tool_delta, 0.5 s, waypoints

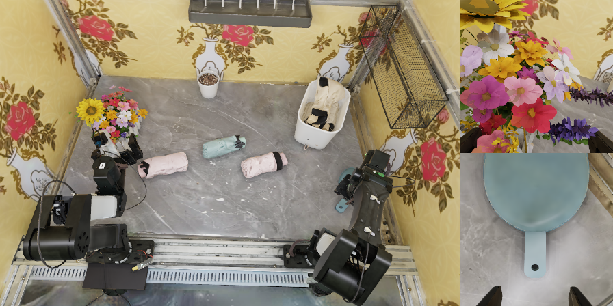R 410 835 352, 24 95 23, 73 -2 -69, 56. L -344 782 521, -15 11 98, 96 -20 17, 91. Camera 927, 2 85 52, 100 -3 0

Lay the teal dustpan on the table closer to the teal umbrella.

R487493562501498500501 L500500500
